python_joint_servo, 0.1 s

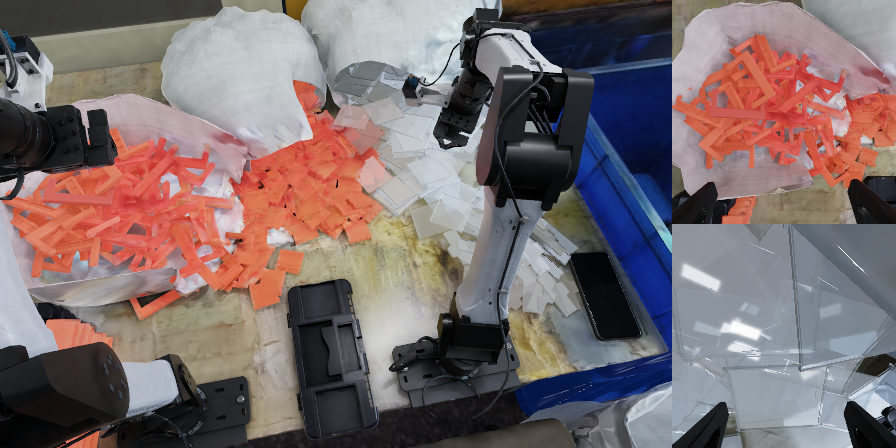R joints -16 117 94 -55 -2 -73, 425 -336 84, 22 -2 -98, 81 -55 19, 84. L joints 13 77 98 -83 6 11, 281 268 310, 48 2 -88, 2 -100 -1, 95. Camera -121 1 739, 49 -9 -87, -19 -98 0
right.servo_j([-0.281, 2.035, 1.644, -0.964, -0.033, -1.272])
right.gripper.move(0.084)
left.servo_j([0.231, 1.350, 1.716, -1.448, 0.101, 0.191])
left.gripper.move(0.095)

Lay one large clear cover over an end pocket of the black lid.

right.servo_j([-0.281, 2.045, 1.619, -0.952, -0.045, -1.273])
